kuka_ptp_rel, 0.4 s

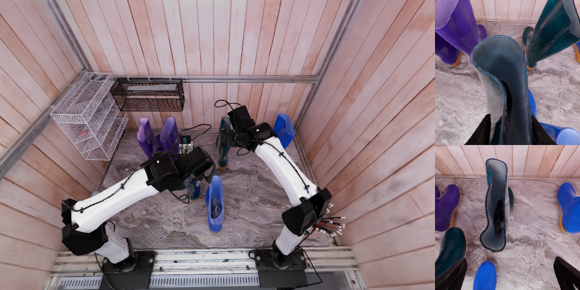R joints 29 97 108 -63 14 21, 396 -136 315, 65 8 -76, 7 -100 -5, 93. L joints -62 92 104 -75 -36 -53, 257 45 320, 70 -3 -72, 0 -100 5, 39. Camera -125 -46 900, 64 -1 -77, -1 -100 0

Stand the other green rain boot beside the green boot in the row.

R: PTP_REL {A1 1.53, A2 -4.98, A3 -5.53, A4 -0.06, A5 0.61, A6 1.67}
R: GRIP(93.5)
L: PTP_REL {A1 6.62, A2 4.80, A3 5.69, A4 5.13, A5 4.37, A6 7.05}
L: GRIP(0.0)
